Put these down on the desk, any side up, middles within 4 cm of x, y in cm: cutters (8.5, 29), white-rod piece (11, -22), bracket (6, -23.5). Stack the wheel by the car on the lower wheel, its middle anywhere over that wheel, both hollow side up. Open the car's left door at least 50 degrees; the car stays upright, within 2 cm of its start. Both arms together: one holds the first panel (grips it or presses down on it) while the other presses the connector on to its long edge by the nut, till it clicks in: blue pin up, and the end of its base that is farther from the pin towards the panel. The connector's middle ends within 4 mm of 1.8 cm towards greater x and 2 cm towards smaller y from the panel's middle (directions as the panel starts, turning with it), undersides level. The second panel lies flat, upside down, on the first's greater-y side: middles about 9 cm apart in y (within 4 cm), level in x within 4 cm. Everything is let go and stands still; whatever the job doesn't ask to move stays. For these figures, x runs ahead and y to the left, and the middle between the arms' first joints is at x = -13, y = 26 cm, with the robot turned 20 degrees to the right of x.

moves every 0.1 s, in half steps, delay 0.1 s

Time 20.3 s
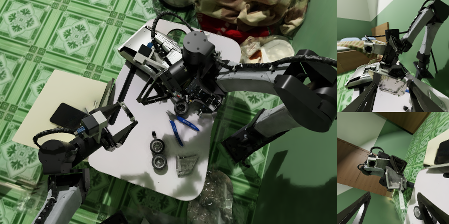C576 R482648296420501440478592532093 L476649291580500560560500420061

hold
hold
R489496491506500506500
R479494481512500512500
R467494473513500513500
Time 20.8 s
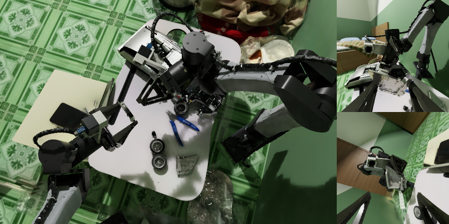C576 R482649294420501440477592532093 L476649291580500560560500420061

R460494474512502512500
R455496482508506507500
R454500487504506505500
R466502499503506502500
R478504506502506501500
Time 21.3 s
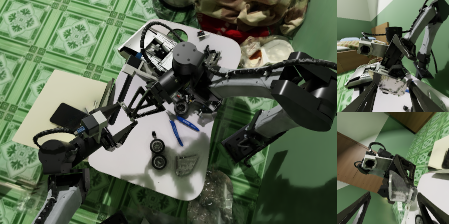C576 R476647287421501438473589536093 L476649291580500560560500420061

R487504511502506501500
R489506510
R492506509
R493506508
R494504506
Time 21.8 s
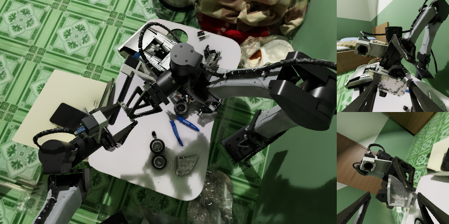C576 R474647288420501440473589538093 L476649291580500560560500420061

R495502504
R498500503
hold
hold
hold
